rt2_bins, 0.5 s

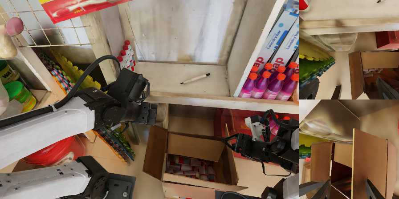R 234 -184 438, 45 62 -64, 9 -74 -66, 54. L 241 138 578, 58 -7 -81, -7 -100 4, 92. Camera -85 1 1038, 63 19 -75, 18 -98 -10

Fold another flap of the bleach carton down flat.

0 126 174 87 100 143 135 98 106 111 37 110 185 113 0
